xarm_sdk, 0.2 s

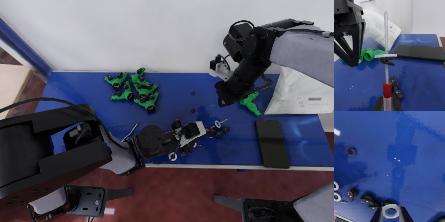R 320 -155 85, -4 12 -99, 48 -87 -12, 20. L 218 -89 78, 38 -92 -13, -92 -37 -13, 10. Camera 58 0 549, 43 6 -90, 7 -100 -4
right.set_servo_cartesian([319.6, -155.4, 84.8, -172.8, -1.3, 28.5])
right.set_gripper_position(187)
left.set_servo_cartesian([218.5, -89.3, 78.4, -133.7, -79.3, -114.2])
left.set_gripper_position(92)

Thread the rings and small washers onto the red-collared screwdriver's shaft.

right.set_servo_cartesian([286.7, -153.7, 156.1, -164.3, -4.4, 22.0])
right.set_gripper_position(133)
left.set_servo_cartesian([218.4, -89.2, 78.3, -134.1, -79.3, -113.8])
left.set_gripper_position(0)
